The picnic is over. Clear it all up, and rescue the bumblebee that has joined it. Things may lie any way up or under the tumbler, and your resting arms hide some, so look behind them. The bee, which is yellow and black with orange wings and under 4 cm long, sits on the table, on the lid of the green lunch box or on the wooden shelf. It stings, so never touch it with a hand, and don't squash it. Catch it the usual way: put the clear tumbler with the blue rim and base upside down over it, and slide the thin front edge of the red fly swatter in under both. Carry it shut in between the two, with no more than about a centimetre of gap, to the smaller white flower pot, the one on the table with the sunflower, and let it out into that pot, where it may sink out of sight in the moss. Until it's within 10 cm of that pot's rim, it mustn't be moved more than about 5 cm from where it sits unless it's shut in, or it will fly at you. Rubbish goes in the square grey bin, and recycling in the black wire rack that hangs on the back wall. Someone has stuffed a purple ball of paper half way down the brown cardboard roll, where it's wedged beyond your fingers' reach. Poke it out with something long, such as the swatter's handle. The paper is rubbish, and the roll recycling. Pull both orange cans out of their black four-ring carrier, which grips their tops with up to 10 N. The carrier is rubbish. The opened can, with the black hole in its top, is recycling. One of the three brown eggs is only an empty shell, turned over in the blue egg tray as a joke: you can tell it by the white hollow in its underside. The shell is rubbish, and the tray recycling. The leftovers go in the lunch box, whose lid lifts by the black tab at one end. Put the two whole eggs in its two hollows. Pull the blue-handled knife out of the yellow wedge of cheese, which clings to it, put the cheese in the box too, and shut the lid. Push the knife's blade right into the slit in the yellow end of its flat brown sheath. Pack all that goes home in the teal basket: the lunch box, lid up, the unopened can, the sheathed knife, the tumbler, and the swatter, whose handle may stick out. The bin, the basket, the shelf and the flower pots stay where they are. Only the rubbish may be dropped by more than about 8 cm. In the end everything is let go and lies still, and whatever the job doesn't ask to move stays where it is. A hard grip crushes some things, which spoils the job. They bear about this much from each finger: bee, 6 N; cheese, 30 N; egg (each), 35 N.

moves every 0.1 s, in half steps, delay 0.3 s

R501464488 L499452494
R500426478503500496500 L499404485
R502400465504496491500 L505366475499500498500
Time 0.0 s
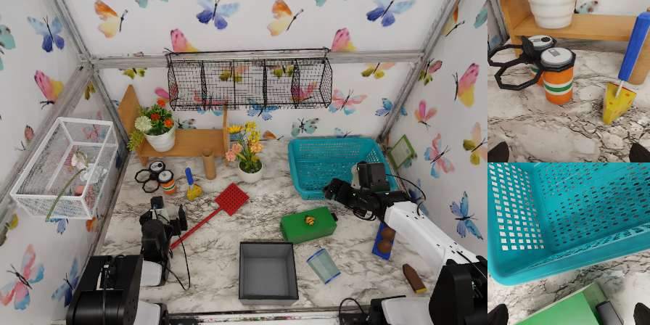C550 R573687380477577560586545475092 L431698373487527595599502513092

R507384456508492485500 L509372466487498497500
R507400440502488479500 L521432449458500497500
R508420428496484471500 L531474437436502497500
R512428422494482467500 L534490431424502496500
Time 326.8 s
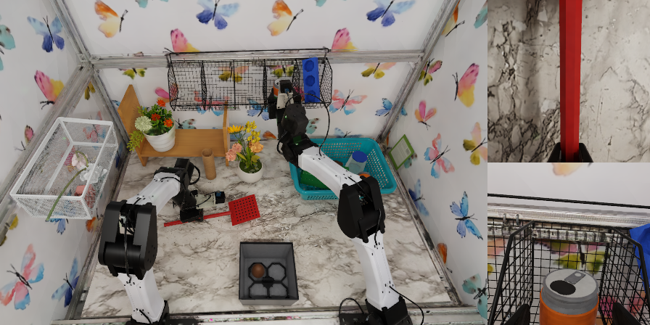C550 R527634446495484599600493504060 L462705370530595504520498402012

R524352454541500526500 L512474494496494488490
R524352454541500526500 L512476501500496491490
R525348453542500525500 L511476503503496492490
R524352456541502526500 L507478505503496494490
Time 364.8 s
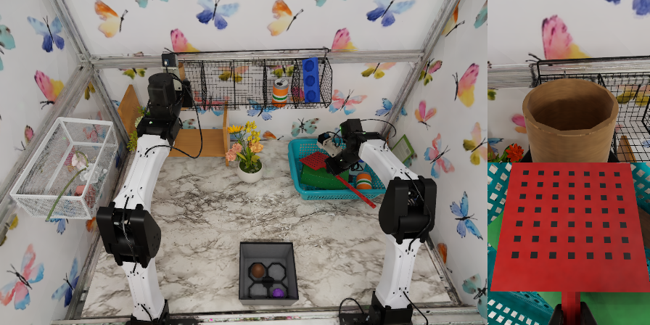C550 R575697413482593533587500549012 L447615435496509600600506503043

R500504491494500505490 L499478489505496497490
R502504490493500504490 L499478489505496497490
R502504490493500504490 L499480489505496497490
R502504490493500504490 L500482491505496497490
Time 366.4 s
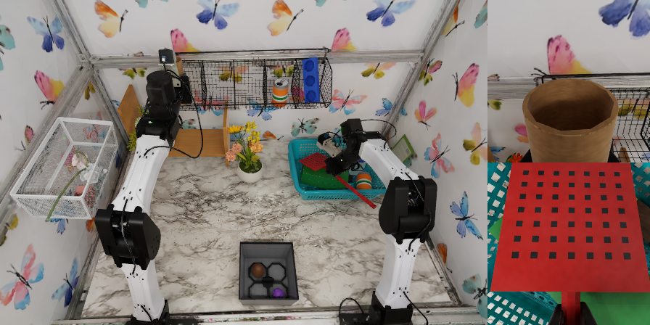C550 R574697412480593531587502550012 L447610433495503600600504505043

R503504501 L501506502
R503504501 L501506502
R503504501 L501504502
R503504501 L501504502
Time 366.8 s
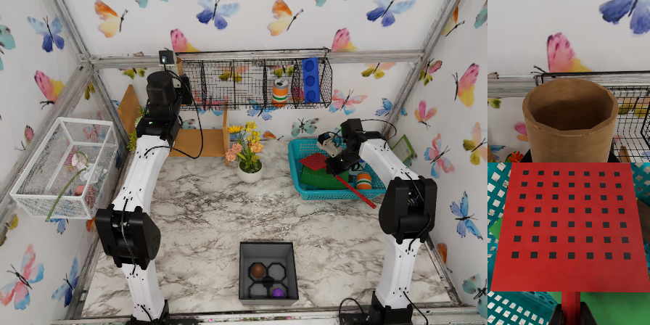C550 R574697412480593531587502550012 L447611434495504600600504505043

R500504500
R500504500500500500514
R500504500500500500514
R500504500500500500512
R500504500
R498504501
R498504501
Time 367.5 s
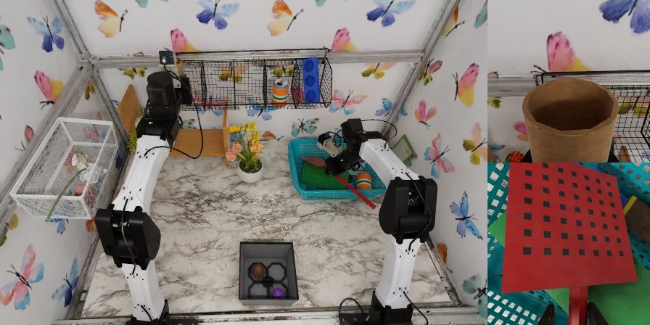C550 R574697412480593531587503549025 L447611434495504600600504505043

L500518527497502499490
L500536552496504500490
L497544564494504501490
L498566575489504501490
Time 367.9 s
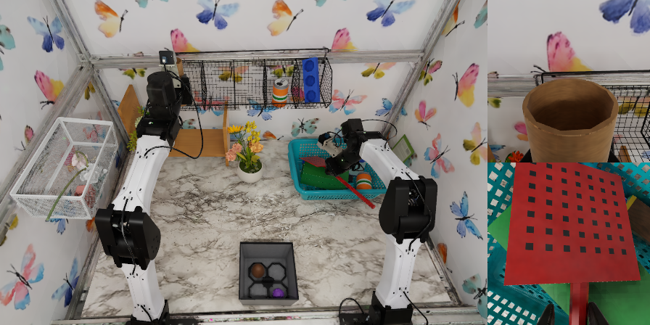C550 R574697412480593531587503549025 L447611434495504600600504505043

L493574578487502500490
L489558566494500501490
L490544555500500500490
L490546546
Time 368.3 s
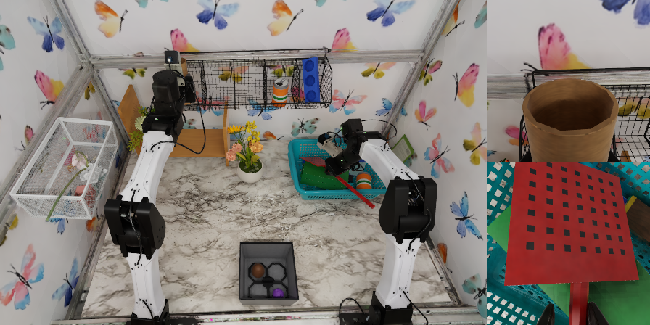C550 R574697412480593531587502549025 L448616442496505600600504504043

L491556548
L490566550
L489552539
L490538532
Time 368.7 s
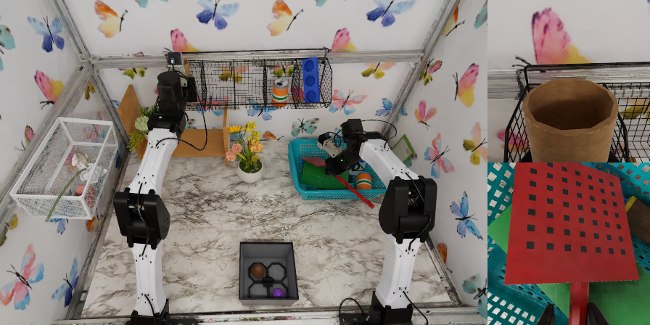C550 R574697412480593531587502549025 L448621449496505600600504504043

L489532526
L487532527
L487530527
L488526524
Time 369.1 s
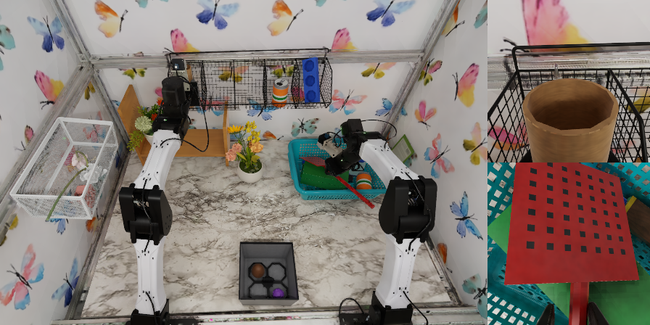C550 R574697412480593531587502549025 L448628453496506600600504503043

L489514517
L490506512502498499490
L490500507
L490500507502496499490
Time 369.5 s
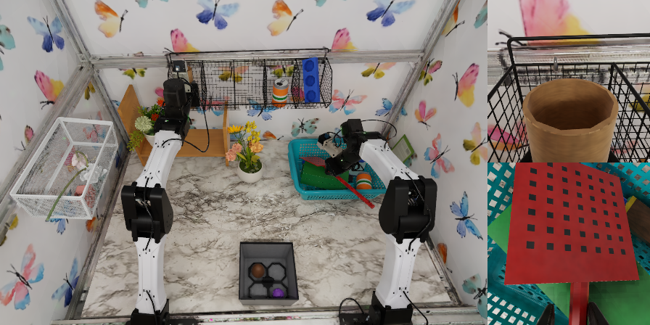C550 R574697412480593531587502549025 L448630455496506600600504503043

L490498507
L492500506
L493500508
L493504508
L493504508
L493508508
